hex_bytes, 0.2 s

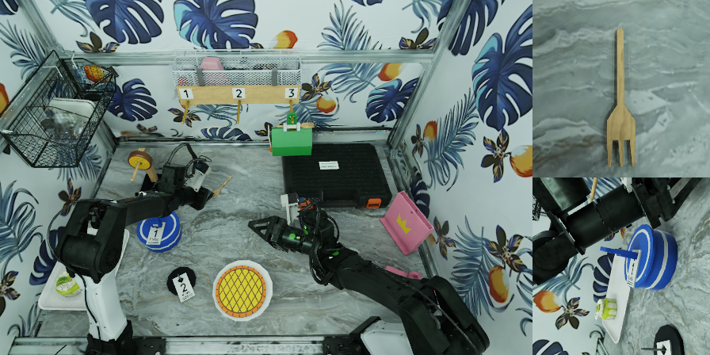R -26 711 397, -88 23 41, 33 93 19, 47. L -211 840 608, 39 69 61, 85 -1 -53, 42. Camera 898, 0 78 63, 100 0 0

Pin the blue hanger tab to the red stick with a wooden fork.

8008008008008008007C68007FB8008028057F790F
